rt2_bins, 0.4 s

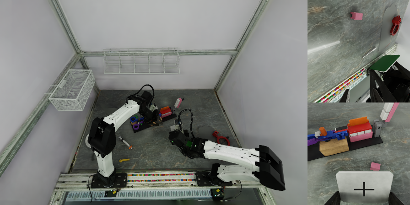R 242 -95 146, 79 10 -60, 13 -99 0, 61. L 284 10 177, -17 -65 -74, 1 -75 66, 29. Camera -114 58 871, 64 -2 -77, -2 -100 1

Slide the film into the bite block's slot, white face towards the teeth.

0 128 128 128 128 129 128 118 129 124 132 110 94 105 178
